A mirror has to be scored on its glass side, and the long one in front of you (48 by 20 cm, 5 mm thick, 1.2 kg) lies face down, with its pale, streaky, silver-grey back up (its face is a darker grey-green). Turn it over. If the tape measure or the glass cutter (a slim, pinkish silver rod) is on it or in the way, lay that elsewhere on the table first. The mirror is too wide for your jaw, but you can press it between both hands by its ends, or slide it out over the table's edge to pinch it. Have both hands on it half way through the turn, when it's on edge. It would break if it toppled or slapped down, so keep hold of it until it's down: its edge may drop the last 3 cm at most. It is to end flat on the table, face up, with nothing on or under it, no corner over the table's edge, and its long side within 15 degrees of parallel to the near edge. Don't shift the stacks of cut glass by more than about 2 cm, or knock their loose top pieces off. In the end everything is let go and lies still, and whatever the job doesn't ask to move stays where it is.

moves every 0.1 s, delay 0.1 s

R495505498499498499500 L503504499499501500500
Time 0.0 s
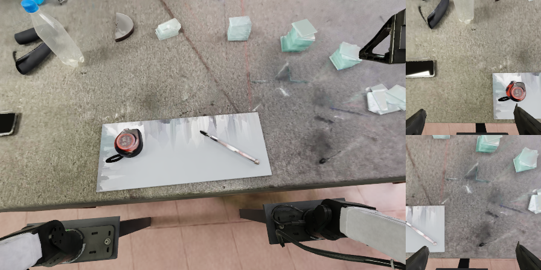C569 R579560311497588547600500507092 L407558300495587548600502507092

R489511497498495499500 L507509499498503500500
R480520494496491497491 L513516498496505501500
R474522492496488496491 L518520498495507502500
R474521490497487496495 L519518497496507502500
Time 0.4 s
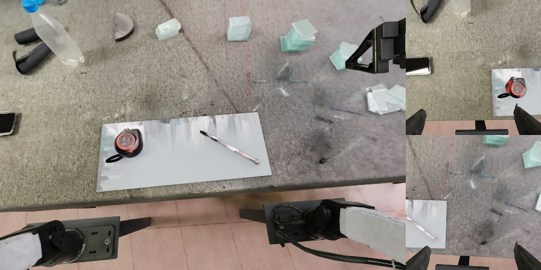C569 R575566310494591542599500514086 L409564299497590543600501503092

R475521491497487495493 L519519496496507503500
R474523491497487495493 L520520496496507503500
R472525490496486495500 L522523496495507502500
R483515493498491496500 L514514497497504502500
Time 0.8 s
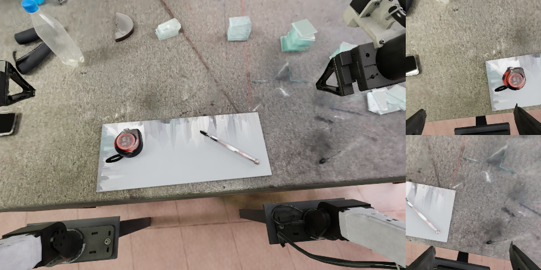C569 R565576307492594534596498529078 L417572298500593535600503492092

R483514494499491496492 L514515497497504502500
R479518494499489496492 L517518498497505502500
R473525491496486496500 L521524497495507502500
R482517493498491497500 L514515498497504501500
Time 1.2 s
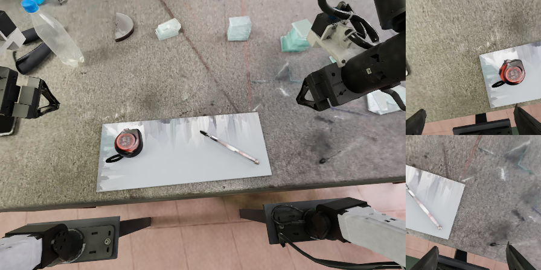C569 R557583304492596528591496541071 L423580297501596529599504484092

R482517495497491497493 L514516499497504501500
R478522495496489496493 L517521500496505501500
R472529493494486495500 L522528498493507502500
R481522495496491496500 L515520499495504502500
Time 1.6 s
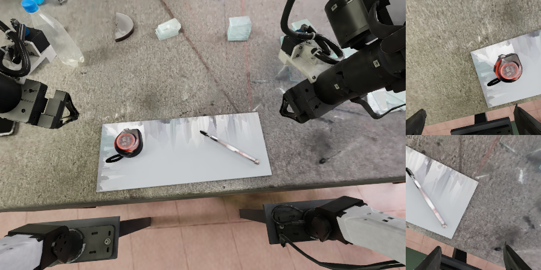C569 R550590302491597523585495553064 L429586296502597524597504476092

R481521495496491496492 L515520499495504502500
R478522495496490496492 L517522499495505501500
R472529492494487496500 L522528498493507502500
R482522494496491497500 L516521499494504501500
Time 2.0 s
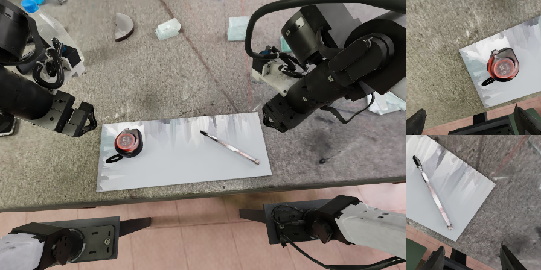C569 R543596300493598517578495562057 L433593295502598518595504470092

R481521494496490497492 L516520499495504501500
R477523494496489497492 L518522499495505501500
R471530492494486496500 L522528497493507502500
R481523493495489496500 L516521498494505501500
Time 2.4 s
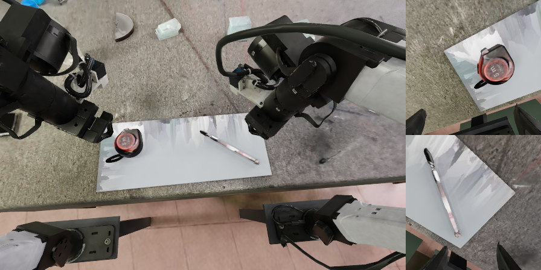C569 R535606297495599510569496572050 L440602294501600510592502461092

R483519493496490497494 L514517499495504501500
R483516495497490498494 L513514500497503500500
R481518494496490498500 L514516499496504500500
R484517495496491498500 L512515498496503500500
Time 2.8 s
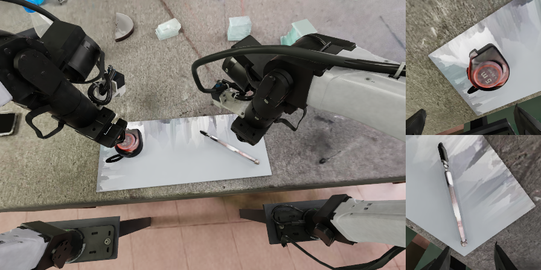C569 R529612295498600505561497579045 L444608294500600504590502456092

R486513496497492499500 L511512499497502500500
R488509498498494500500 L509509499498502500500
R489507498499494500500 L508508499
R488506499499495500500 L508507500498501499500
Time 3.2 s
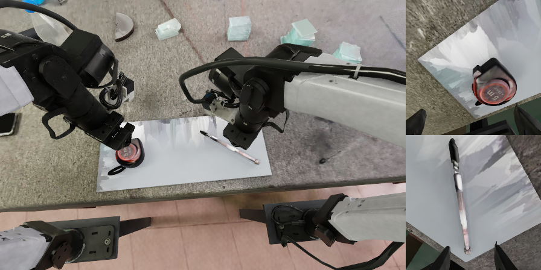C569 R526617294501600501556498583045 L447611293499600501588501453092

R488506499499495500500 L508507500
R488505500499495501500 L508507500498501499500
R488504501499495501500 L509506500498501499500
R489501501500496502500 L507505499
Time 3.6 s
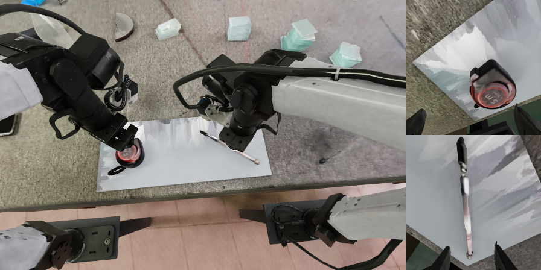C569 R524620293503600499554499584045 L448613293498600499587501451092

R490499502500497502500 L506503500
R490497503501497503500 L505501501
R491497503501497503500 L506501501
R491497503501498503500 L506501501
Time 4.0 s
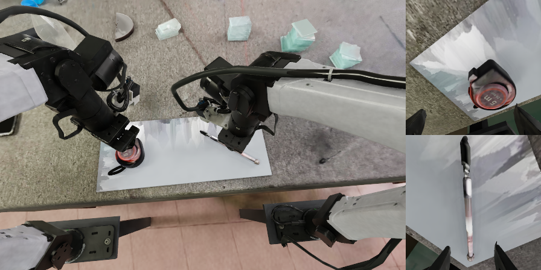C569 R524621292504600499552499585045 L448614293498600498587501451092

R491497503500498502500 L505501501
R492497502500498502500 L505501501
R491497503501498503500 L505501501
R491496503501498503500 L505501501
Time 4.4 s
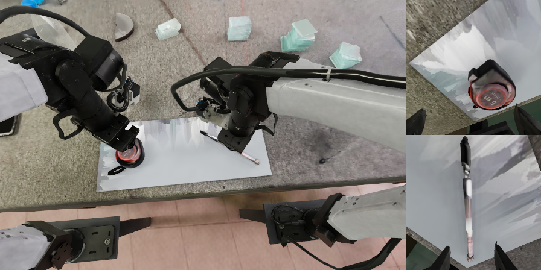C569 R524621292504600498552499585045 L448614293498600498587501451092

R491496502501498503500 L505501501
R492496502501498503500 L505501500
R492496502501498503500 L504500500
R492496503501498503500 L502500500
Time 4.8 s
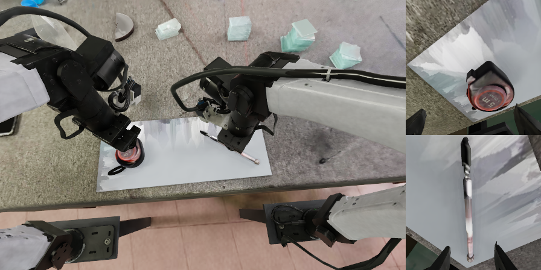C569 R524621292504600498552499585045 L449614293499600498587500451092

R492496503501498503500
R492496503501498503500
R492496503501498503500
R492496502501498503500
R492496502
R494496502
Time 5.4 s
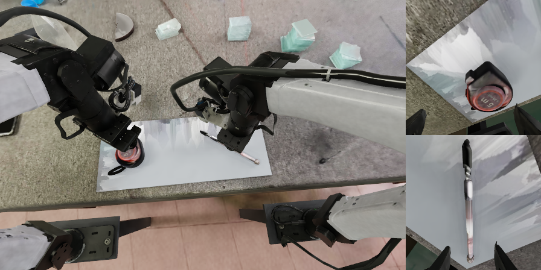C569 R523621292503600499551500586045 L449614293499600498587500451092

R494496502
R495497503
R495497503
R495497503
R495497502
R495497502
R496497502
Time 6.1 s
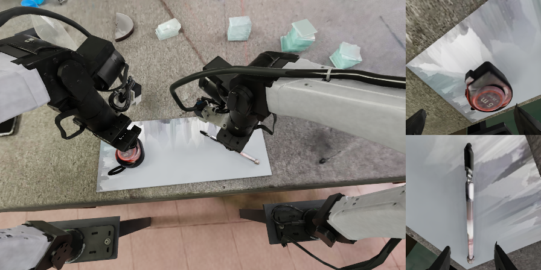C569 R523620293502600499551500586045 L449614293499600497587499451092

R497498501
R497498501
R497498501
R497498501
R496504501 L503500493500498500500
R496511502 L505501486500495500500
R496522500 L507510480500492500500
R500533496497500498500 L507515479502489500500
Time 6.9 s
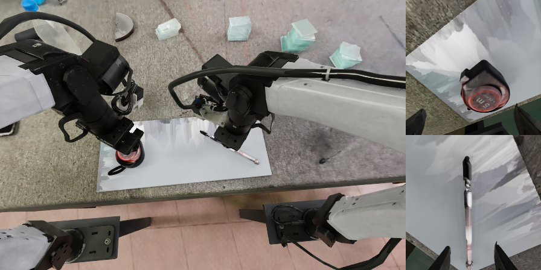C569 R520621295499600502551499586045 L451616290498600496588500453092

R504533492496500496500 L504521486502491499500
R506528491496500496500 L500526492502494500500
R506518492497500498489 L498524496501496500500
R506513493497500498489 L497523495
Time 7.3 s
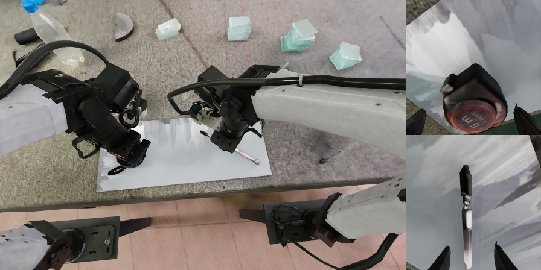C569 R519629295499600501550499586042 L453624287500600499591500459092

R506510493497500498478 L497516496499499501488
R506508493497500498482 L497509496498500501488
R506507493498500498481 L498503498499500501476
R506507493498500498488 L498502499500500501482
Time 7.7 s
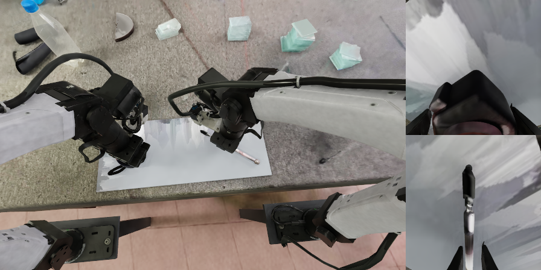C569 R519630295499600501550500586014 L453629286500600498592499460076

R507498494498500497489 L496500500500500502480
R507490494498500497490 L496498500500500502480
R512477495499500498490 L496486500501500502480
R515466499 L496473500
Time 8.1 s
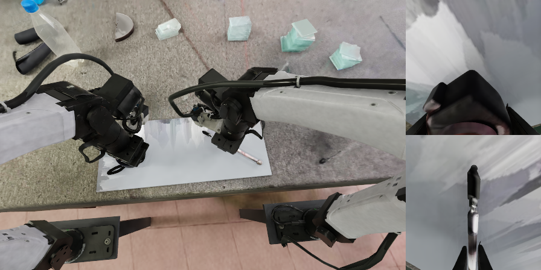C569 R521630293502600498550501586010 L453629286501600497592498460072

R524468504503500502490 L488467503
R532475509505501504490 L484464511507500498490
R540485506503501502490 L480466513508501498490
R547495498 L469474510507501498490
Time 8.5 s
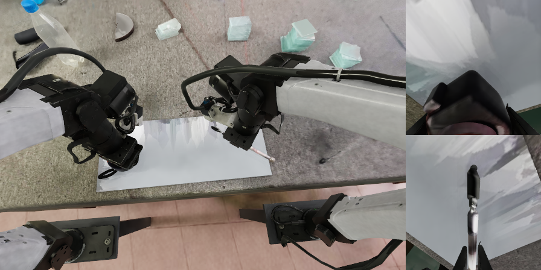C569 R528621294500600500551500586010 L449623282499600493592498461072

R549499495 L463481509506503499490
R550500495 L456485505506503499490
R536499495500497500490 L467490500504505501490
R535499495500496500490 L465494496502506501490
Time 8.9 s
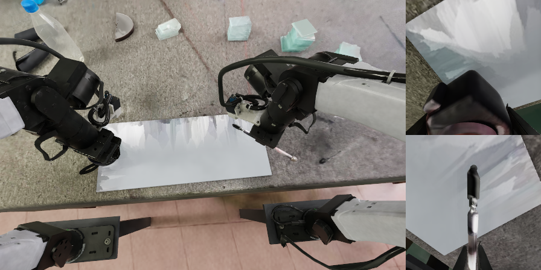C569 R542621295500600500553500585010 L438619285501600497593498465072

R538500494499496499491 L462495496502506501490
R546500494 L454494495502505501490
R534500494500497499490 L467493495502506501490
R534500493500496500490 L466493495502507501490
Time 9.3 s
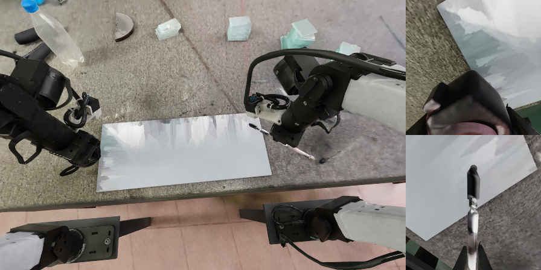C569 R554621295500600500553500585010 L426619284501600497594498465072

R538500493499497499490 L462494494502506501490
R545501493 L455495493502505501490
R532501492499496499490 L468494494502506501490
R533501491499495499491 L468495494501507502490
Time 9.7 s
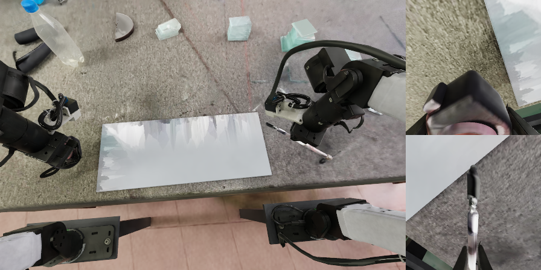C569 R566621296500600500553500585010 L414619283502600497594498465072

R537501491499496500491 L464495495501507502490
R545501491499497500490 L456495495501506502490
R531501491499496500491 L467495497501506502490
R529502492499495500491 L474498501502507502490
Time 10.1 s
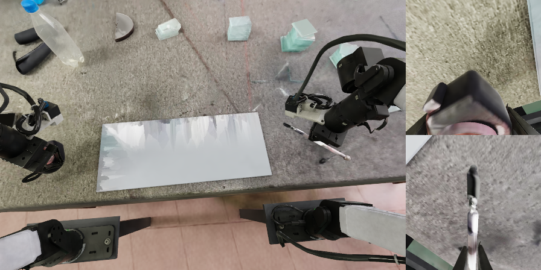C569 R578621295500600500554500584010 L404620280502600496594496465072

R533502492499495500491 L477501504503506502490
R541502492498497500491 L474504504503504502490
R528502494498496500491 L481502502502504502490
R523508498499495500491 L489510501501504502490
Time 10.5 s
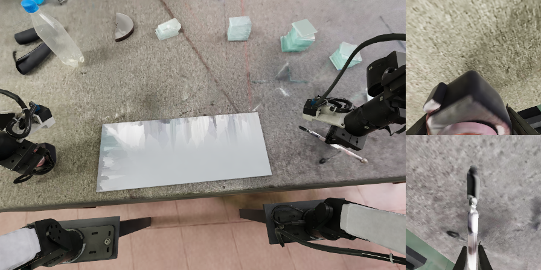C569 R589621293500600499553501585010 L398622280502600497593497463072

R521511501501496499491 L494517501501503502490
R519512500 L496518497
R510515495 L498513493
R503518493497499501491 L496507496
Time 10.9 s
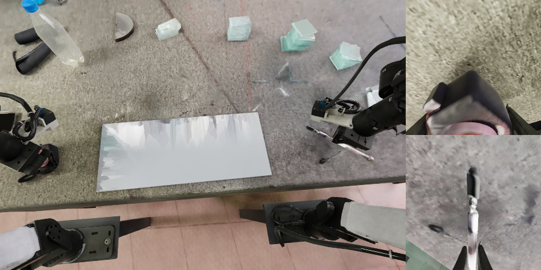C569 R596624295501600502551498586010 L397628281502600498592497461072

R500520490496500501491 L496505498
R500519490496500501491 L496504497
R500516490497501501491 L496503497
R500512490497501501491 L496502497
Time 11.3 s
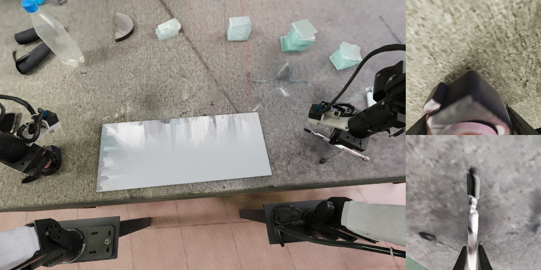C569 R596628296501600501549498587010 L397630281502600498592498461072

R500512490497501501491 L496501497
R500513491497501501491 L496501497
R499514490497501501491 L496501497
R499512489496501501491 L496501497
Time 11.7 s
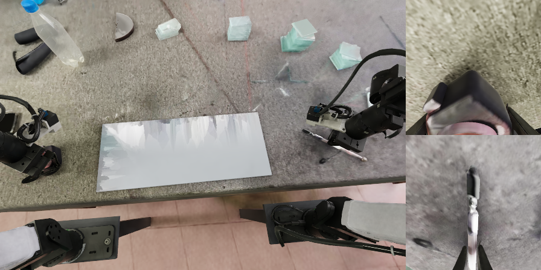C569 R596631296501600502549498587010 L397630281502600498592498461072

R499509490497501501491 L496501497
R499509490497501501491 L496501497
R499509489496501501491 L496501497
R499509489496501501491 L496501497
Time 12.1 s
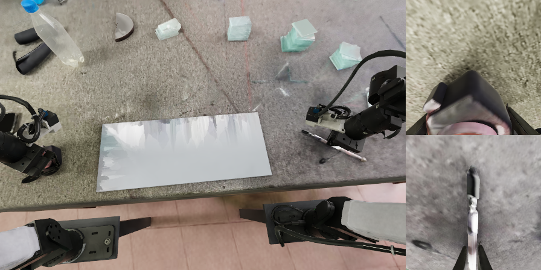C569 R596631296501600501549498587010 L397630281502600498592497461072

R499509490497501501491 L496501497
R499509490497501501491 L496501497
R499509489496501501491 L496501497
R499509489496501501491 L496501497
R499508490497501501505 L496500497
R499506490497501501500 L496499497
R499504490497501501514 L496497497500500501508
R499501490497501501507 L496495498
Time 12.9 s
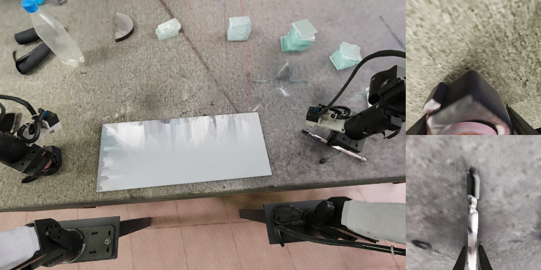C569 R596631296501600501549498587012 L397630281502600498592497460072

R499492490497502501514 L496492498500500501514
R499484492497502501508 L497488498500501501513
R494474500498505502508 L496476500501501501514
R490467510500507503500 L495464503502500502507
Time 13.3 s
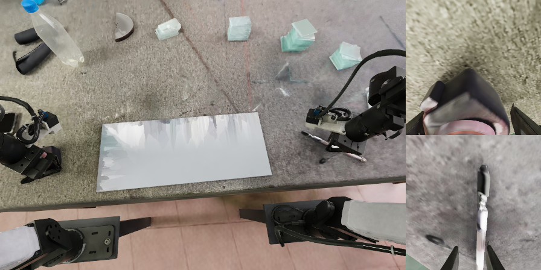C569 R595629293498600496549504587028 L397630279503600495591495460086

R478474517499513506500 L496453512504499501500
R467483522497517509500 L500450516505497500500
R473493515497516509500 L501464515505497500500
R470498514494518511500 L511476520504494496491
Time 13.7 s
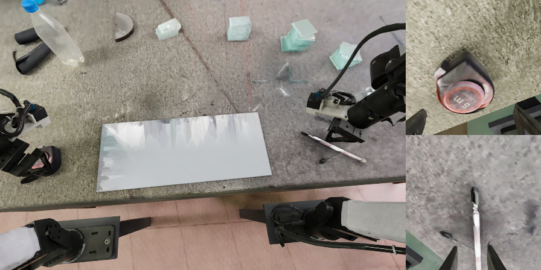C569 R589621298493600494555509583029 L397619279504600494592494460091

R465497514493520512500 L522483523502492490491
R470497514494516510500 L521486522502492490495
R467497514494518511500 L526492525501490487491
R464496516492520512500 L532494528500488485491
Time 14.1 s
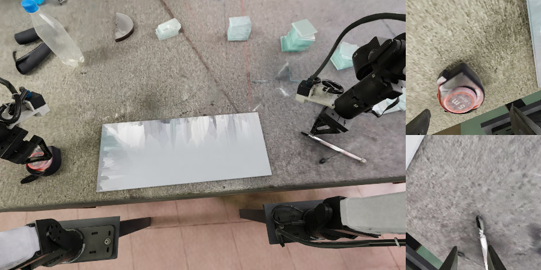C569 R580621302483598490565519574029 L401615284511599494593488465080

R469497513493517511500 L528495525501490487500
R466497514492518512500 L531495525500488485491
R463496515492519513500 L534493528500487483491
R468496513493516511500 L530493525500489486495
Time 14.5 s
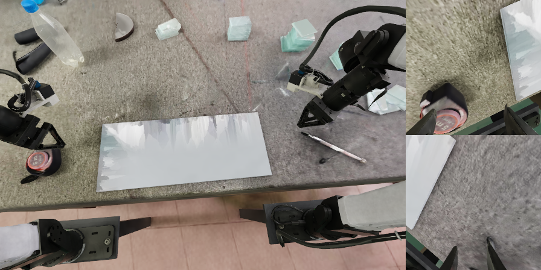C569 R572621306473595487571529564029 L407616290522597494593477472070

R466496513492518512500 L532494526499488484491
R463495516491519513500 L535493529499487483491
R468496513492516511500 L530493525499489485500
R465495514491517512500 L532493526499488484491
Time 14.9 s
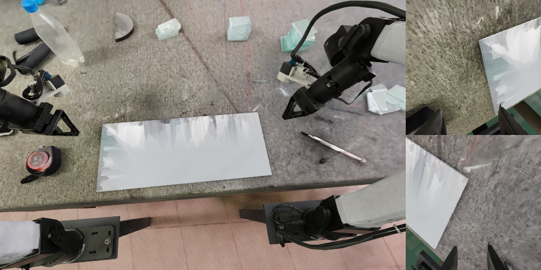C569 R561620312460591486576541549029 L417618297538592494591462484057

R463494517491519513500 L535492531499487483491
R468495515492516511500 L530492528500490485495
R466495515491517513500 L533493527499489484491
R463495518490519514500 L535492530499488482491
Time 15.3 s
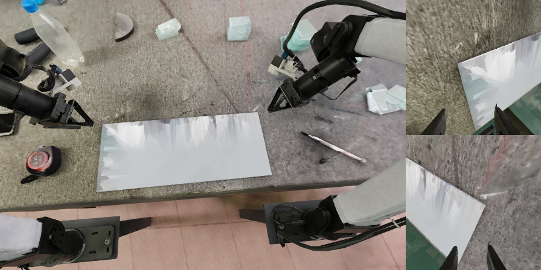C569 R551619316449585487578552536029 L425619303550586496586449493046

R469495515491516512500 L530491526499490485500
R467496513489516512500 L530494525498490484493
R464497516489517513500 L531496527498489484493
R467507514490516512500 L528507524498490486494
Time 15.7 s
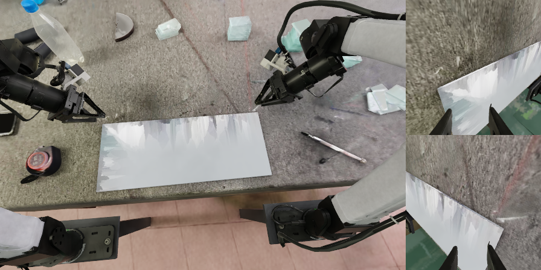C569 R542619322439579490576561522029 L433620310561579501579439501035

R475515508489513509500 L523514516496492488500
R486516499489510506500 L515511506495495491500
R493521491489506503500 L511513497494497494500
R496522489491504502500 L509512497496498496500
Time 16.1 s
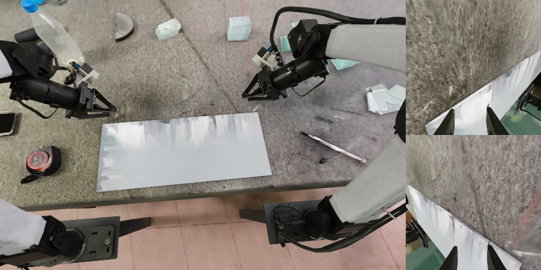C569 R535622327433574495573567511029 L437625316567574505574433507031

R498522490493502501500 L508512497497499497500
R498521490493502501500 L507511496496499497500
R498518490494501501500 L507509496497500497500
R499516490494501501500 L507506497497500497500
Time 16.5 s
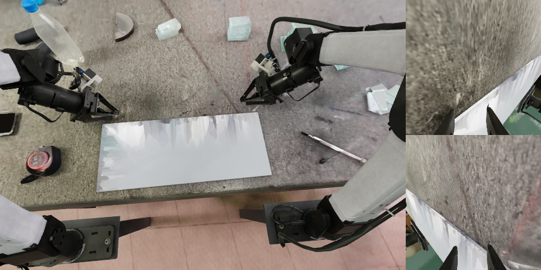C569 R535627327432574495573568508029 L438630316567574505573433508031

R499515490494501501500 L506506497498500498500
R499515491495501500500 L506508497497500498500
R499515491495501500500 L505510496497500499500
R499514490495501500500 L505511495496500499500
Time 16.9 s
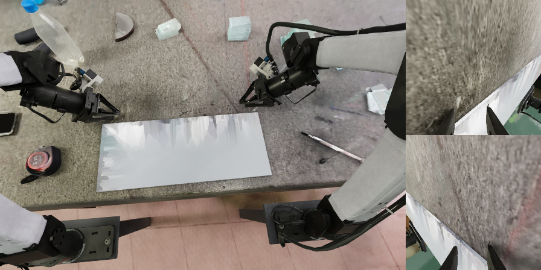C569 R535630327432574494573568508029 L438630316568573506572431508031

R499512490495501500500 L504511494495500500500
R500511490495501500500 L504511493495500500500
R500511489494501500500 L503511493495500500500
R500511489494501499500 L503511493495500501500
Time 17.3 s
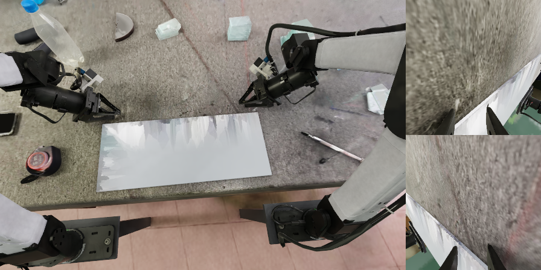C569 R534631327432573495573568508029 L438630317569572507572431507031

R500511489494501499500 L503511493495501501500
R500511489494501499500 L503511493495501501500
R500511489494500499500 L503511493495501501500
R500511489495500500500 L503511493495501501500
R500510490495500499500 L503511493495501501500
R502510485494500499500 L502511489495501501500
R504509481494500499500 L500511484494501500500
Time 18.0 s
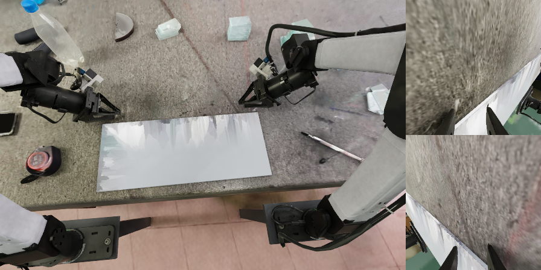C569 R534631327431573495572569507029 L438630317569572507571430508031

R505509476494500499500 L500511479494501500500
R507509474495500498500 L499511475494501501500
R508509475496500497500 L500510474494502502500
R509509477496500496500 L498511475494502504500
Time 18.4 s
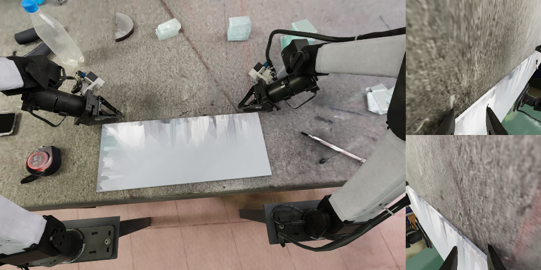C569 R533631323428570493569572505029 L440630314572569507569428508030

R509509475496501495500 L498511474494502505500
R509509473496501495500 L498511472494502505500
R510509469496501495500 L498510469494502505500
R510509469496501495500 L497510469494502505500
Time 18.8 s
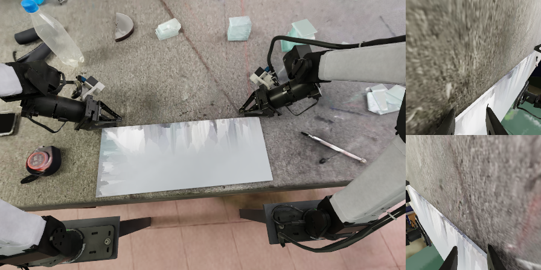C569 R534631318428569493569572506029 L441630310573568506568427507030

R510509470495502494500 L497510470494502506500
R510508474496502494500 L496510474494502506500
R510508478496502494500 L496510477495502506500
R510508480496502494500 L496510479495502506500
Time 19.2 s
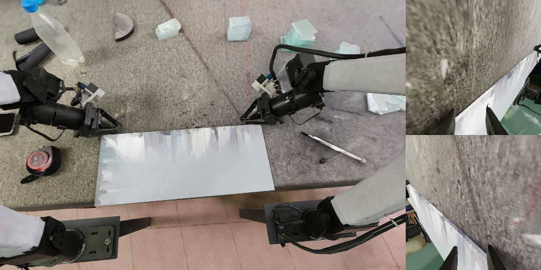C569 R534631312428569493569572505029 L442630305573568505568427507030

R509508481496502495500 L496509479495502506500
R509508481496502495500 L496509479495502506500
R509508481496502495500 L496509479495502505500
R508508482496501495500 L496509480495502505500
